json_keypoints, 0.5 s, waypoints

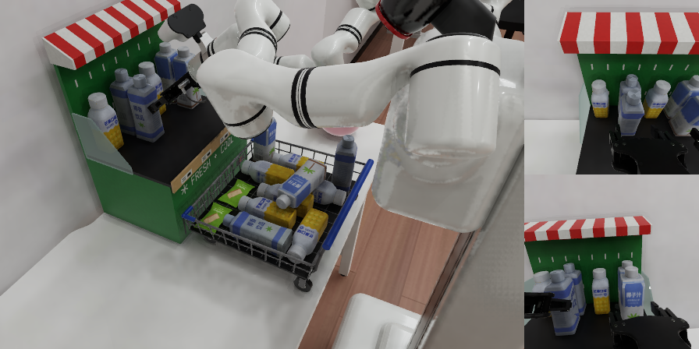R 546 -138 285, 95 0 -30, 1 -100 1, 61. L 546 22 305, 74 0 -67, 0 -100 0, 61. Camera 6 646 783, 33 -68 -65, -90 -44 0
{"right": {"points": [431.8, -138.5, 321.7, 545.9, -97.4, 285.0, 546.4, -178.6, 285.6]}, "left": {"points": [457.2, 22.1, 385.7, 546.3, -18.8, 305.5, 546.6, 62.3, 305.5]}}

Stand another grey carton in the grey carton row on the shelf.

{"right": {"points": [335.9, -121.7, 363.4, 414.9, -72.9, 277.0, 435.9, -150.8, 291.0]}, "left": {"points": [320.0, 57.4, 347.5, 382.1, -15.0, 265.6, 413.7, 52.5, 263.8]}}
